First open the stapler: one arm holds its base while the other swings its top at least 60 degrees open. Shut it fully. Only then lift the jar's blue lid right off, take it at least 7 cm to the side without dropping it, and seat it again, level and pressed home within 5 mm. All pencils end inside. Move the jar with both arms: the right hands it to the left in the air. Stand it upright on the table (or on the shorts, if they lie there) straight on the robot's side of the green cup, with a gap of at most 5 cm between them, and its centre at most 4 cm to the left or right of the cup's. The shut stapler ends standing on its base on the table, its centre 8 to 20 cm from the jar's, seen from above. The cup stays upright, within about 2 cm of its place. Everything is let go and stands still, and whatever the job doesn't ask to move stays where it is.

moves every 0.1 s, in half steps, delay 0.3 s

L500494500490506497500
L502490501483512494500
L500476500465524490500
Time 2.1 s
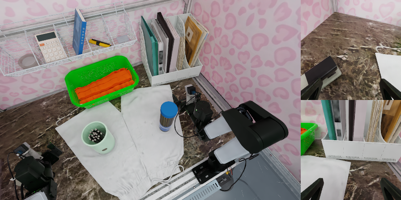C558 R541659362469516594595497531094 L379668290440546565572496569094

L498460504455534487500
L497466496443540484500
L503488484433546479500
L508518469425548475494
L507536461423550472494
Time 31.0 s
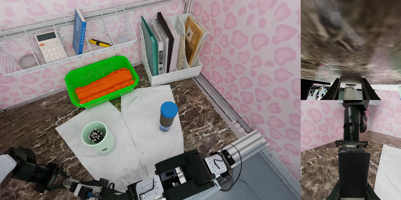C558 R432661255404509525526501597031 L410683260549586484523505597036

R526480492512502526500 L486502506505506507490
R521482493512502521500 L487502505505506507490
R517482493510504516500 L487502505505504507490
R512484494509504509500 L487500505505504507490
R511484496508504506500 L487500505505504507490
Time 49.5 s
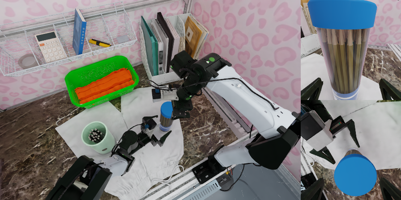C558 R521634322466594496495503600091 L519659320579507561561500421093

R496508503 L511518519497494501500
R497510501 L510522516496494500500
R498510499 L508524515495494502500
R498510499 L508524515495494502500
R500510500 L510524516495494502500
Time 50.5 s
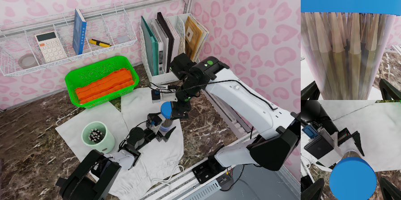C558 R521636323465594497495501600091 L524661324578505562562501421093

R500508500 L496516505495496502500
R500508500 L496514505495496502500
R500508500 L496516505495496502500
R500508500 L496514505495496502500
R500508500 L496514505495496502500
R500506500 L496514505495496502500
L496514505495496502500
L496514505495496502500
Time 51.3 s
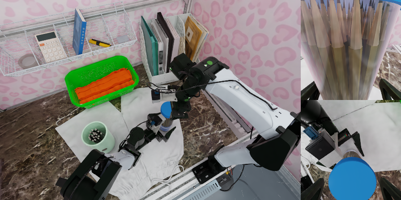C558 R520636323465594497495501600091 L524661324578505562562501421093

L496514505495496502500
L497514505495496502500
L498514504495496502500
L499510502
L499506502
L500506500
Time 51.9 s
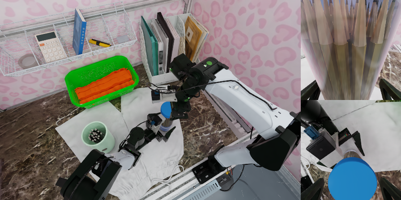C558 R520636323465594497495501600091 L523662325577507563563500422093

L500504500
L500504500
L501504498
L501504498
L501504498
L503504499
L503504499
L503504499
L503504499
L500502500
L499500502
L499500502500500500495
L499498502500500500495
L499498502501500498491
L499498502501500498491
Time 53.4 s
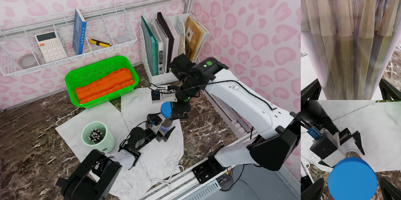C558 R520636323465594497495501600091 L523663325577508564564500423092

L499498502501500498491
L499496502501500498491
L499494502503500499491
L499494502503500499491
L499494502503500499491
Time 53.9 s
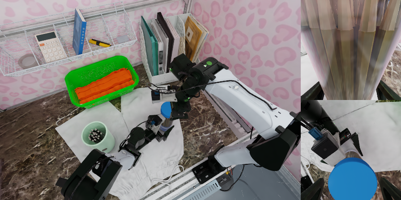C558 R520636323465594497495501600091 L523664325577508564564500423076

L499494502503500499491
L500494500501500498491
L500494500501500498495
L500494500501500498495
L500494500503500499495
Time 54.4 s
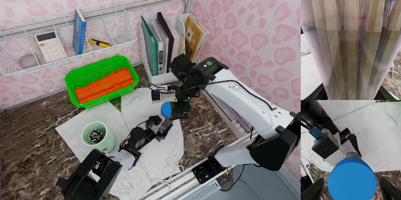C558 R520636323465594497495501600091 L523664325576508564564500424065

L500494500501500498505
L500494500
L500494500
L500494500
L500494500
L500494500
L500494500
L500494500
L500494500
L500496500
L500494500
L500496500
R500500500500500500495 L500496500
R500500500498500499495 L500496500
R500500500498500499491 L500496500
R498500499500500500491 L500496500
R499496497500500500491 L500496500
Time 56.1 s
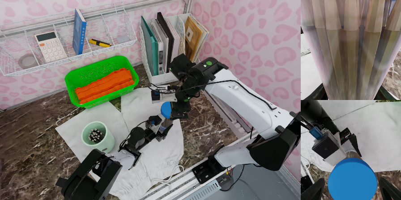C558 R520637323465594497495501600087 L523664325576508564565499424065

R501496498500500500491 L500496500
R501496498500500500491 L500496500
R501496498500500500491 L500496500
R501496498500500500491 L500496500
R501496498502500501495 L500496500
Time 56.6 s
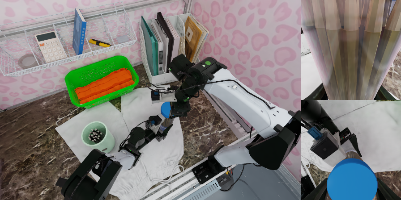C558 R520637324466594496495502600072 L523664325576508564565499424065

R501496498500500500495 L500496500
R495484502504500506495 L497526496493500505500
R487472505507498512505 L495558493484500510500
R487472505507498512500 L495558493484500510500
R480454506512498517500 L493584488475500515500
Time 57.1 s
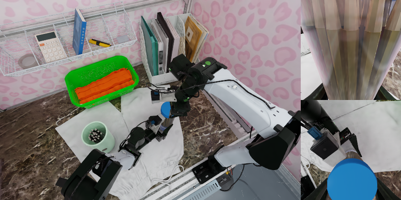C558 R520637324465594496494502600071 L523664325576508564565499424065

R473438509514498522500 L489612481465500521500
R476430508514498522500 L489610481465500521500
R476426508514498522500 L489610481465500521500
R480428506511498519500 L490598484471500519500
R485434504509498513500 L492588485473500518500
R489440504506500510500 L493572488478500514500
R496450500503500504500 L497546492487500509500
R508480488494500495500 L500516496496502505500
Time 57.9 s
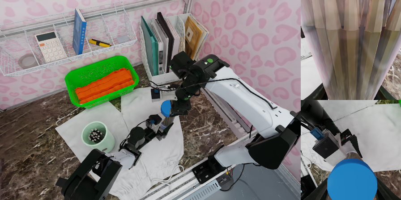C558 R520633324465593497494501600071 L523662326576506565565499424065

R513496482490500489500 L501500498501502503500
R513496464493500492500
R511488450
R510486427
R515488418
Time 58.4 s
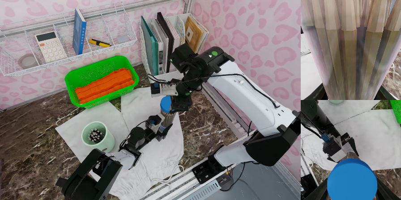C558 R519628324464593497494501600071 L523664326576508565565499424065

R518490422501506498500
R517492446502510496500
R515496460500510496500
R511498468500510496500
R512500470502508496500
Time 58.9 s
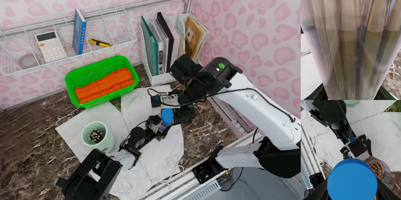C558 R520626309464593495490501600071 L523664326576508565565499424065

R513498473502508496500
R512496479503508499500
R511494481503508499500
R510496483503506499500
R509496482503506499500
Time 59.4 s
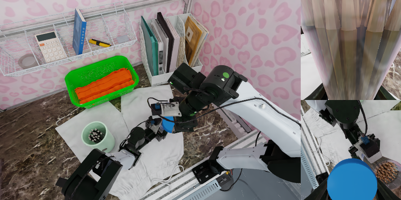C558 R520626303465593495492503600071 L523664326576508565565500424065

R510496485504506497500
R509496491504506497500
R510496498504506500500
R511496501504506500500
R511496501
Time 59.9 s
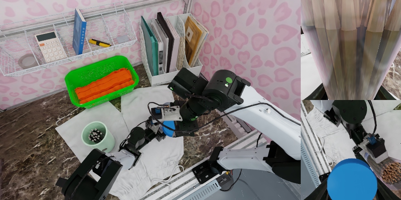C558 R520626300465594495492503600071 L523664326576508565565500424065

R508494502
R508496502
R508496502
R508496502
R508494502
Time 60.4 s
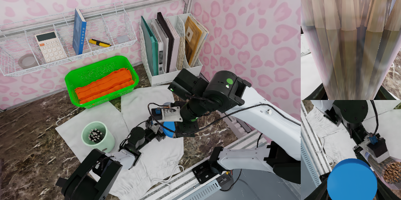C558 R521626300466594495493503600071 L523664326576508564565500424065

R508494502
R506496501
R506496501
R504498500
R504498500
R504498500
R504496500
R504496500
R504496500
R502498501
hold
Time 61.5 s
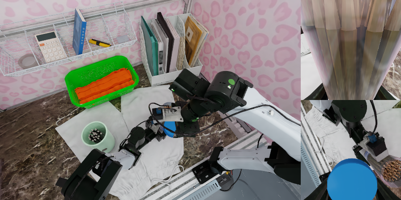C558 R521626300465594496494502600071 L523664326576508564565500424065

R501500529
R498502559
R497502563
R489498568501494503500
R484490570502490505500
R483488581503490508500 L499500502
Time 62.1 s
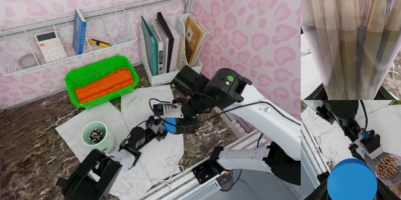C558 R523628307468595498499502600071 L523664326576508564565500424065

R485496577502490505500
R487502569502490505500
R487506540501490507500
R488510516501492507500
R488512501501492507500
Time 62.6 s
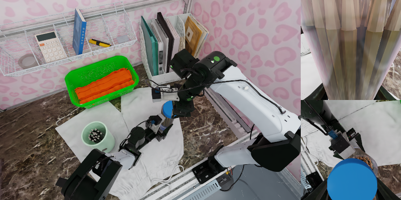C558 R522629322468595497498503600071 L523664326576508564565500424065

R490520497499494506500
R490516497501494507500
R495516497504496506500
R501522498503496499500
R508528497500498496500
